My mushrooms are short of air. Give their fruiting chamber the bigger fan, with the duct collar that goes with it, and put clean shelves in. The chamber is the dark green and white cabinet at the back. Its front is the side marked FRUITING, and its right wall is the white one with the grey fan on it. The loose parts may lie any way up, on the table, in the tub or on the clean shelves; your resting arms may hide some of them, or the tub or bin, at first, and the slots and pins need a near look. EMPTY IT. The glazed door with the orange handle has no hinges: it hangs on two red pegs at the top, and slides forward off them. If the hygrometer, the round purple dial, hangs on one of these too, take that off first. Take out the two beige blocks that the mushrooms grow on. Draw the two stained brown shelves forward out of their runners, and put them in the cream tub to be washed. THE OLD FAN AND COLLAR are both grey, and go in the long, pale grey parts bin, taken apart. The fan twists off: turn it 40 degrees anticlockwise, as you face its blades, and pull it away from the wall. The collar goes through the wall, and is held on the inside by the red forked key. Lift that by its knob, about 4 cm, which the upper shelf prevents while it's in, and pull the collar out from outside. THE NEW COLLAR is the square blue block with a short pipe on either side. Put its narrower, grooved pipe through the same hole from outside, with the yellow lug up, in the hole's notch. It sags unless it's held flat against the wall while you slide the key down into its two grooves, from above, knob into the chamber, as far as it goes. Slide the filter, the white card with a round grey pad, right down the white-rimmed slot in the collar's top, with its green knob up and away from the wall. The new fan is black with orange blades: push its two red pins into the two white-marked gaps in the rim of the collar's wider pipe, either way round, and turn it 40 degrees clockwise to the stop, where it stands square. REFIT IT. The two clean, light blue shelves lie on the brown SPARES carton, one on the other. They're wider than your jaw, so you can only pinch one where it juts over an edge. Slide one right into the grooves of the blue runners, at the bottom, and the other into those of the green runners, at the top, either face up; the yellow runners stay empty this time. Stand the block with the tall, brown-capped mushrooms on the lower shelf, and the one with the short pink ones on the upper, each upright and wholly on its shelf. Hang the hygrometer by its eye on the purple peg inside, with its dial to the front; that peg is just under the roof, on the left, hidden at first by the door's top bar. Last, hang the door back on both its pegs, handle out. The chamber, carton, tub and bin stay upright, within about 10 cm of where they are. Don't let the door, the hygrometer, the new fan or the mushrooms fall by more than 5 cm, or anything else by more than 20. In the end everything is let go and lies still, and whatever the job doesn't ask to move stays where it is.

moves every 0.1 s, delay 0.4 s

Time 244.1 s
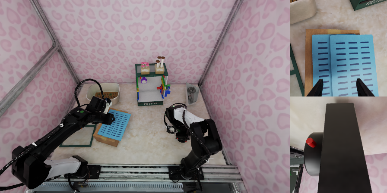C551 R572705329559579480536497593025 L445686353525586544595488470056

R502491500
R501492500
R501495500
R501498500
hold
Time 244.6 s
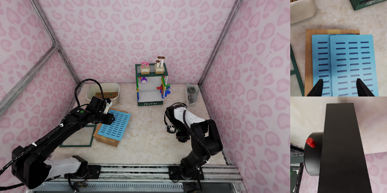C551 R572704329559578479537497593025 L445686353525586544595488470056

hold
hold
hold
R498501500506502505490
R496502499512504510490
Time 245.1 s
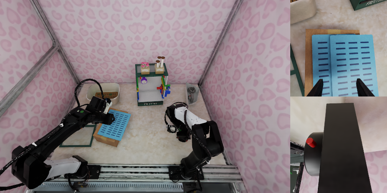C551 R572702329558579480537497593025 L445686353525586544595488470056

R494503501518506514490
R492507502519506516490
R490510509519506517490
R488512516520506518490
R487512523521506518490
R487511528522506519490
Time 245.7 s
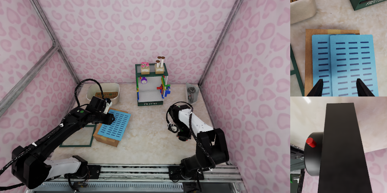C551 R572700328551585488541488591025 L445686353525586544595488470056

R487510533523505519490
R487509537524505519490
R486507540526505519490
R485505544527505520490
R485503547528505520490
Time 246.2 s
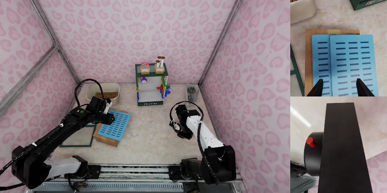C551 R571702331534594504553477582025 L445686353525586544595488470056

R485501550528504520490
R486499552529504520490
R486497554531505520490
R486494557532506520490
R486490559533506520490
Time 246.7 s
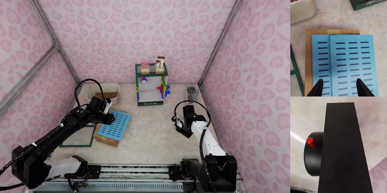C551 R570704339518596523565471570025 L445686353525586544595488470056

R487487562534506521490
R487486563534506521490
R488485564534506521490
R488482565535506521490
R489478567536506520490
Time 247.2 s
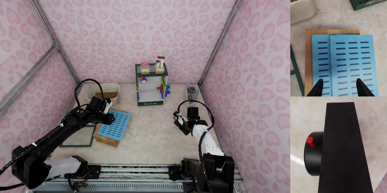C551 R568708350504589545576468557025 L445686353525586544595488470056

R489473568537506520490
R489470568538505520490
R488466568540505520490
R489463568541505520490
R489459567541505520490
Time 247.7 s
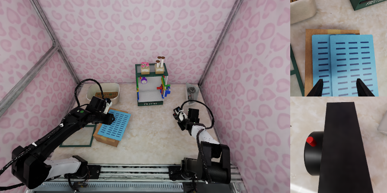C551 R566712365494576565587473540025 L445686353525586544595488470056

R489454567542505519490
R489450552537502514490
R489443555538502514490
R492440544534501510490
R492446536530500508490
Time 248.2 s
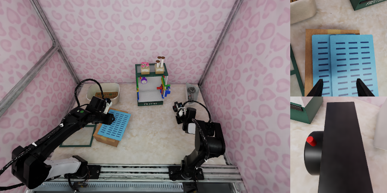C551 R566717384491557582596483523025 L445686353525586544595488470056

R492452537529501509490
R492455547531502511490
R492458549530502511490
R493456546530503511490
R494451540531503511490
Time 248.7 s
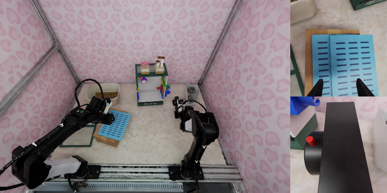C551 R565714396490538592598490515025 L445686353525586544595488470056

R494451538530502510490
R493455531527501509490
R493457524525501507490
R493457518523500506490
R490460512521500505490
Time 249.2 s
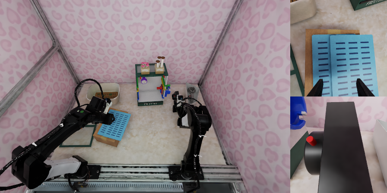C551 R565714412492523597600498509025 L445686353525586544595488470056

R487462508520499504490
R484463507519499504490
R484464506518499504490
R485464506518499504490
R487464506518499503490
